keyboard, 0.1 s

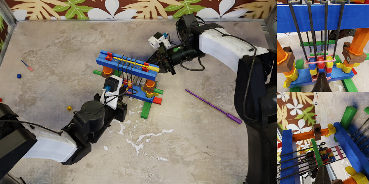R 13 589 404, -91 35 -20, 36 93 -2, 0. L -55 616 337, 45 25 86, 88 0 -47, 0. Camera 720, -1 88 48, 100 1 0

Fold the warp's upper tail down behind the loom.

R> d5 r2
